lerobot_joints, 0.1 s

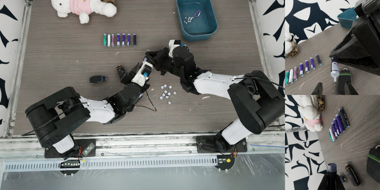R joints 33 98 40 34 -15 85, 358 -21 102, 60 70 -40, -29 -28 -92, 11. L joints -59 101 31 55 -38 11, 304 13 104, 92 -32 -22, -38 -86 -35, 34. Camera -44 26 861, 29 -2 -96, -3 -100 1
{"right_j1.pos": 33.4, "right_j2.pos": 98.2, "right_j3.pos": 40.4, "right_j4.pos": 33.7, "right_j5.pos": -14.8, "right_j6.pos": 85.1, "right_grip.pos": 12, "left_j1.pos": -58.5, "left_j2.pos": 101.3, "left_j3.pos": 30.9, "left_j4.pos": 54.9, "left_j5.pos": -37.6, "left_j6.pos": 11.4, "left_grip.pos": 36}

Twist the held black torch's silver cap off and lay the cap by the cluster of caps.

{"right_j1.pos": 33.4, "right_j2.pos": 98.0, "right_j3.pos": 40.1, "right_j4.pos": 33.6, "right_j5.pos": -14.9, "right_j6.pos": 85.1, "right_grip.pos": 0, "left_j1.pos": -58.1, "left_j2.pos": 101.9, "left_j3.pos": 32.5, "left_j4.pos": 55.9, "left_j5.pos": -36.5, "left_j6.pos": 10.9, "left_grip.pos": 37}
